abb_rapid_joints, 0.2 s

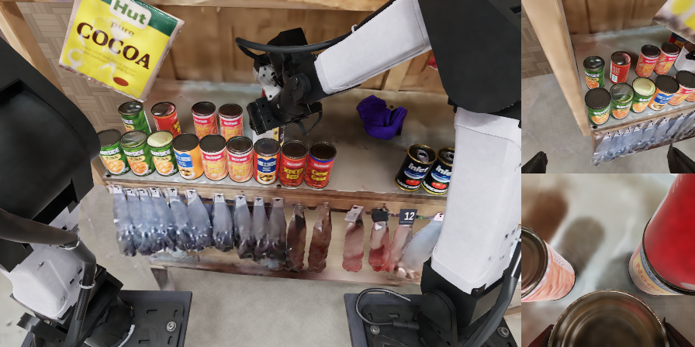R joints 29 110 64 -3 1 0, 423 7 71, 59 32 -74, 49 -87 1, 74. L joints 70 68 54 -72 62 85, 203 355 222, 84 -26 -48, -29 -96 1, 86. Camera -129 12 494, 67 1 -74, 2 -100 0
T_ROB_R: MoveAbsJ [29.5,109.5,64.3,-3.3,1.0,-0.3], vmax, fine, tool0;
T_ROB_R: g_MoveTo 73.7;
T_ROB_L: MoveAbsJ [70.4,68.2,53.8,-71.9,61.8,85.1], vmax, fine, tool0;
T_ROB_L: g_MoveTo 85.6;

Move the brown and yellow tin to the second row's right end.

T_ROB_R: MoveAbsJ [29.7,109.6,64.1,-1.2,0.4,-0.2], vmax, fine, tool0;
T_ROB_R: g_MoveTo 62.2;
T_ROB_L: g_MoveTo 85.9;
